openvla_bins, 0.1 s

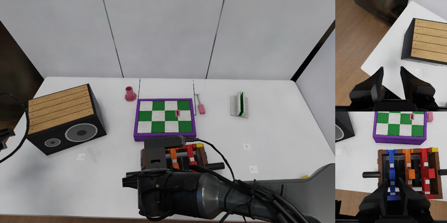R -25 173 519, -3 22 97, 100 -9 5, 27. L -462 98 500, -24 23 94, 84 -43 32, 43. Camera 637, 0 -61 -79

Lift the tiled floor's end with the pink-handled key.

126 121 126 129 127 130 61 128 128 128 128 128 128 113
